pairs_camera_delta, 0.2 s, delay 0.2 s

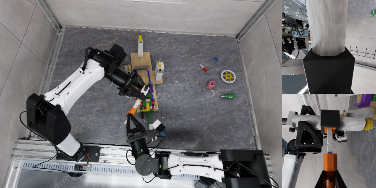R -41 92 613, -32 -89 33, -14 39 91, 15. L 17 -1 614, 85 53 8, 45 -79 41, 28. Camera 829, 1 -34 -94

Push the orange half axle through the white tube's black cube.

R: position x=+16 y=-17 z=+9 rotation rx=+0.0 ry=+0.3 rz=+0.9 grip=-15 | L: position x=+0 y=+2 z=-3 rotation rx=-1.3 ry=+0.0 rz=+0.2 grip=-14
